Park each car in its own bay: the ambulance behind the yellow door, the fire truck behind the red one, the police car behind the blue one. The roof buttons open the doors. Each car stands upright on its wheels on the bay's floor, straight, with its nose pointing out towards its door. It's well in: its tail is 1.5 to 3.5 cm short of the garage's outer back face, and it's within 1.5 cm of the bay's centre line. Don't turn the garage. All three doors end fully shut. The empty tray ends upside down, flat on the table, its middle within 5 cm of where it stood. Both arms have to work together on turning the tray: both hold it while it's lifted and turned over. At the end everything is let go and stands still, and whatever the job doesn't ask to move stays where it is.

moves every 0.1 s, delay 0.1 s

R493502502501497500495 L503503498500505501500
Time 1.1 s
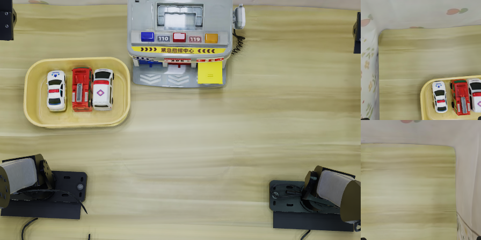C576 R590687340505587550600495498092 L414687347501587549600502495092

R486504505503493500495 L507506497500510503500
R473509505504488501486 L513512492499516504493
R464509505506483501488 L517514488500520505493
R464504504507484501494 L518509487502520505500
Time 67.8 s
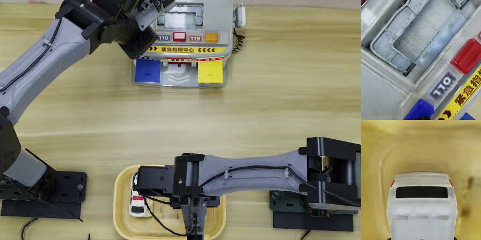C576 R509754270507600494400506496043 L483726353535590526561499421000

R501453499 L478480477501513501500
R499464503500506503490 L476479475502513500500
R496472506500510503490 L473481473503515499500
R488472509500514506490 L466483469502516500500
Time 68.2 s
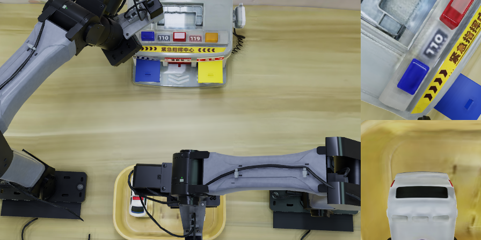C576 R508744270506600494400506498043 L475726347535592519551498414000

R485473508500513507490 L473482474503514499500
R487479512500516506490 L474484473503515499514
R490483515500518505490 L472487472502516499507
R489486518500520504490 L465489469502517499500
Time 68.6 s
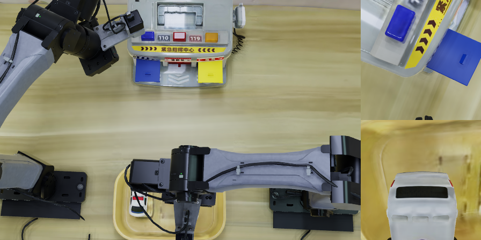C576 R505741271502600494401503510043 L465726340536592514540499409006

R490486514500515504490 L475487475502514499500
R489487514500515504490 L476489474503515499511
R489489515500516504490 L474492474503516499511
R488490518500519503490 L465495472502517499506
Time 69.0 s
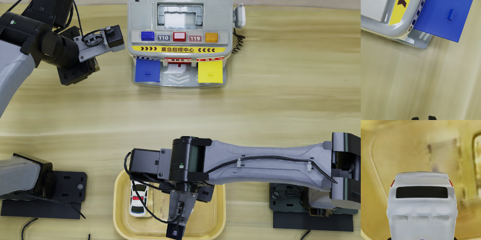C576 R504740275501600494403502524043 L455726334536593510529499404012

R488491515500515503490 L475491477502514499500
R488491515500515504490 L477493477502515499517
R488492516500516504490 L474496476502516499517
R487492518500519504490 L465498473502516499509
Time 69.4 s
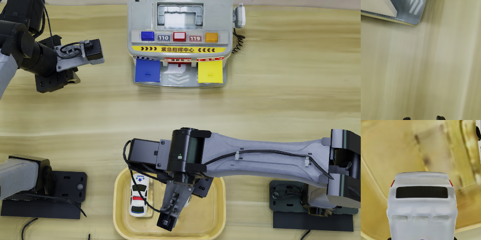C576 R503740278500600495408502538043 L444728330536593506519499402027

R487492515501515504490 L476495478502514499500
R485491515501515504490 L478495477502515499517
R484491517501517505490 L475497476502516499517
R483491521501519505490 L467500473501515499508
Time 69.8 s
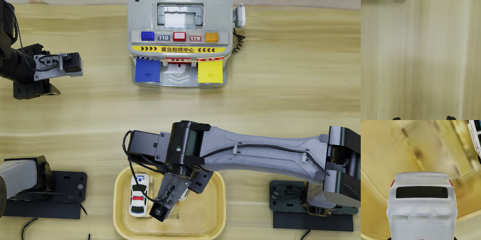C576 R503740281501600495414503551043 L433731326536593503509500400044

R483492525501523505490 L471499475500513499507
R481492527502526505490 L477499477499513500507
R480492528502528505490 L489497481498511500500
R479492529502529506490 L496496484497508500500
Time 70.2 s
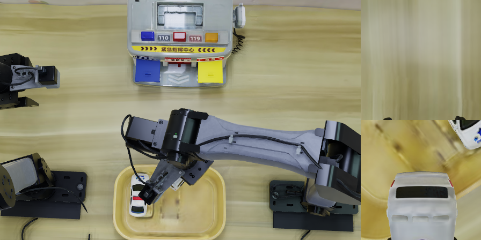C576 R501740286501600495426504568043 L423733323537593503501503400055

R479493530502530506490 L501494486497505500500
R479493531503530506490 L502493487496503500500
R478492531503530506490 L502493487496501500500
R478492531503530506490 L502493487496501500500
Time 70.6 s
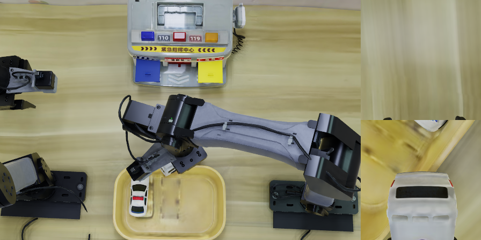C576 R499741292500600495448504585043 L422733322537593502496503400055

R478492532503530506490 L501493489496500500500
R479492532503530506490 L501494493
R479493532504530506490 L500494497
R479493533504530506490 L499494500
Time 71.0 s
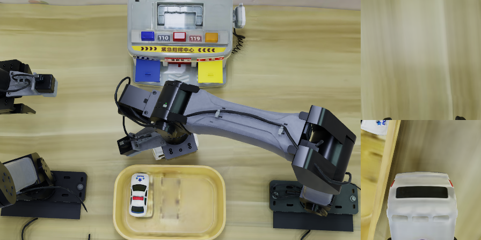C576 R497742299500600496473504596043 L422733319538592497496498400055

R478496534504530507490 L499495502
R476498536504529508490 L499496503
R477509534505526508490 L499498502
R476516532505521508490 L500499502
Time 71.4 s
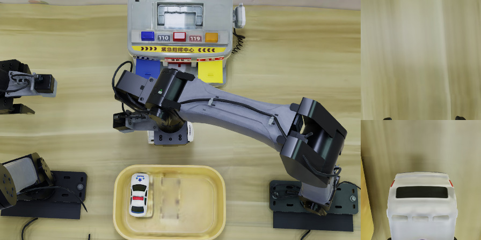C576 R494744305499600498500502600043 L422732319537593497496499400055

R479513526505515508490
R484515520504510506490
R489516516503506505490
R492517514503504504490
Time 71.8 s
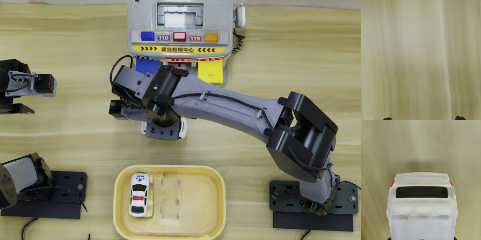C576 R491749309497600500513501599043 L422732319537593497496499400055

R493516513503503504490
R492512513503503505490
R491507514503503505490
R492506514503503504490
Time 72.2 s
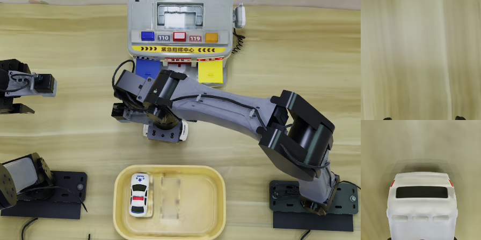C576 R491754309498600499513501599043 L422732319537593498496499400055

R493507513503503504490
R495508512502503503490
R496509511502503503490
R494506512502502503490
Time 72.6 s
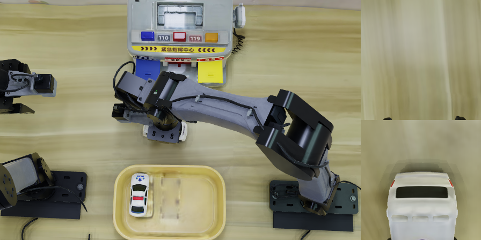C576 R491757309497600499514501599043 L422732319537593498496499400055

R494503512502502503490
R494502512502502503490
R495502512502502503490
R495502512502502503490
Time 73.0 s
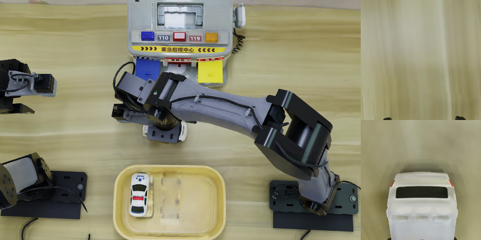C576 R491757310497600500514501599043 L422732319537593498496499400055

R495502511502502503490
R496502510502502502490
R498502507
R499501504
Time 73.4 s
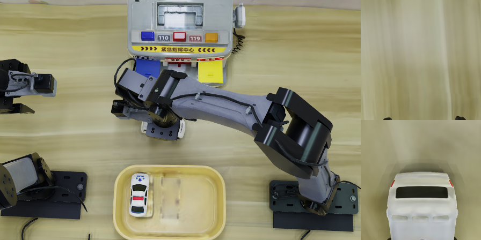C576 R490757311495600501515500599043 L422732319537593498496499400055

R500501503
R500501503
R500501503
R500501502
R500501502
R500501502
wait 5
R500501501500500500518
R500501501500500500518
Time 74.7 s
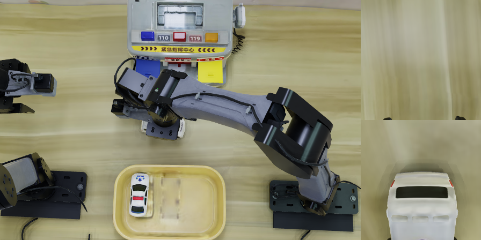C576 R490757312494600501516500599043 L422732319537593498496499400055

R500500501500500500516
R498494496
R496491493
R496491494
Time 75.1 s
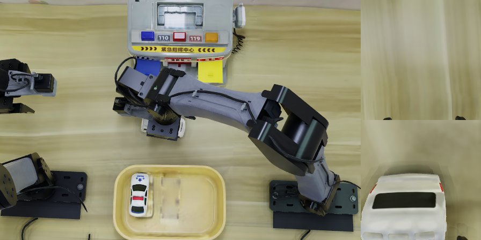C576 R491760314497600502517498599060 L422732319537593498496499400055

R490488496500498509510
R484485499502498515510
R485483500503498523508
R486482500504497528500
R490482500504497531505
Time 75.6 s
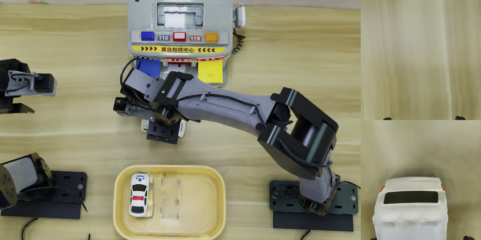C576 R490759313487599505517498599071 L422732319537593498496499400055

R489481503505498534500
R489481504506497535500
R487479504507497536500
R486477504507496537500
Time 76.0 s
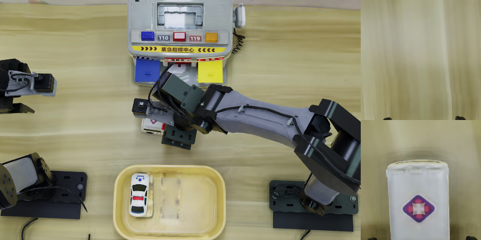C576 R494758312463592508518498598075 L422732319537593498496499400055

R486474504508496538500
R486472505509496538500
R486469505509495539500
R487467505510495539500
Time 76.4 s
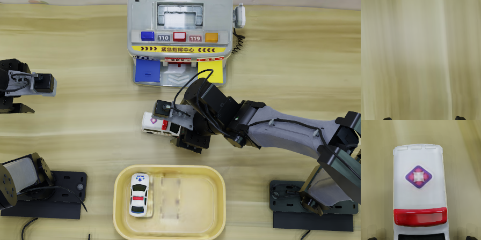C576 R496758311439579512519499598075 L422732319537593498496499400055

R490465504511495540500
R491465503512496537500
R492464503512496536500
R491474504509497528500
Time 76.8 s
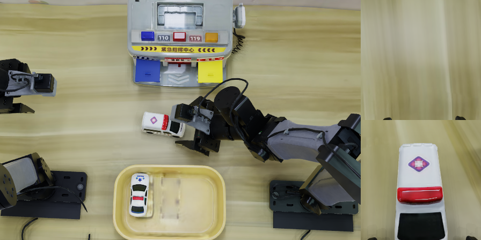C576 R499757311421558517519498598075 L422732319537593498496499400055

R494486503506497520500
R494491501504497514500
R495491501504498512500
R496493499503498509500
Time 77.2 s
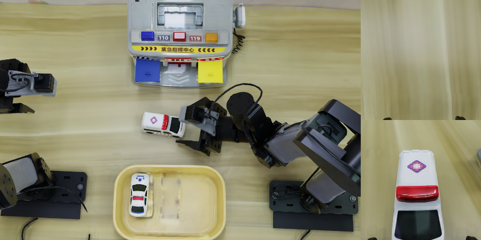C576 R499758312414547518519498598075 L422732319537593498496499400055

R498495499501498507500
R498496499501498506500
R499498498500498504500
R500500496499498503500
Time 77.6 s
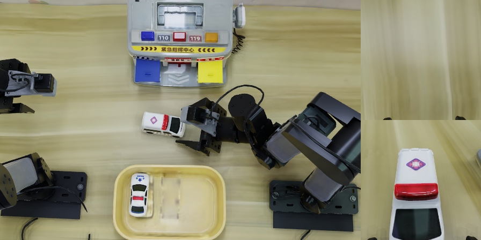C576 R499759312413545518519497598075 L422732319537593498496499400055

R500500496499498503500
R500500496499498503500
R499498497499498503500
R499495498500499504500
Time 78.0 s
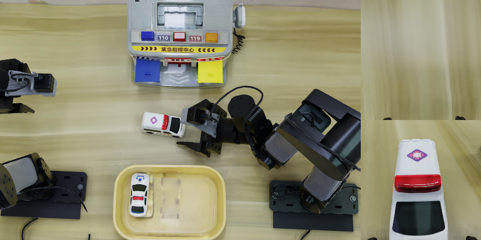C576 R499761311413546518519498598075 L422732319537593498496499400055

R498494498500499504500
R498494498500499504500
R499495498500498504500
R499495498500498503500
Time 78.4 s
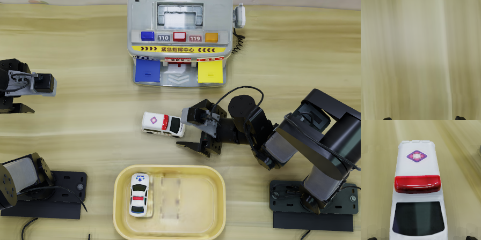C576 R499760311413545518519499598075 L422732319537593498496499400055

R499496498
R499497499
R499498499
hold
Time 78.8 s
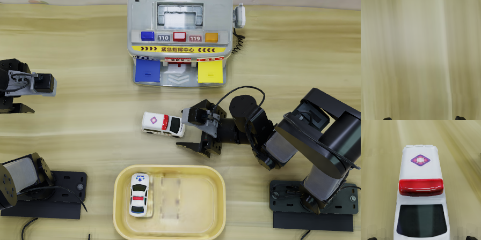C576 R499759311411544516518499598075 L422732319537593498496499400055

hold
hold
R500500500500500500460
R500500500500500500460
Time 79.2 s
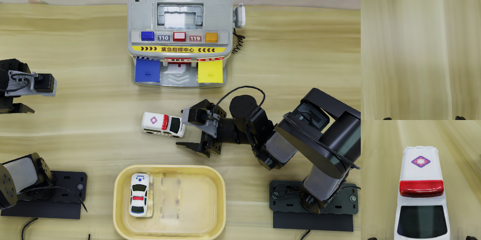C576 R499759311411543516518499598065 L422732319537593498496499400055

R500500500500500500460
R500500500500500500460
R500500500500500500460
R500500500500500500460
